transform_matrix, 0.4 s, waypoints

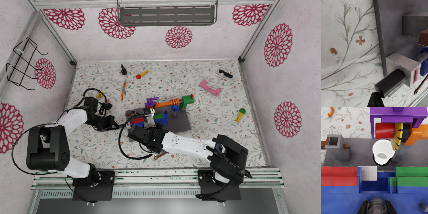R 243 28 121, 69 13 -71, 19 -98 1, 16. L 257 212 47, 3 -58 -82, 0 -82 58, 0. Camera -42 -35 905, 44 1 -90, -1 -100 -2
right matrix: 0.697 0.194 0.691 0.243 0.148 -0.981 0.126 0.028 0.702 0.015 -0.712 0.121; gripper: 0.016
left matrix: 1.000 0.004 0.026 0.257 0.018 -0.817 -0.577 0.212 0.019 0.577 -0.817 0.047; gripper: 0.000

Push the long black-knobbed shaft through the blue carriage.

right matrix: 0.701 0.198 0.685 0.242 0.149 -0.980 0.131 0.029 0.697 0.010 -0.717 0.122; gripper: 0.034
left matrix: 1.000 0.008 0.022 0.250 0.019 -0.818 -0.575 0.223 0.014 0.575 -0.818 0.053
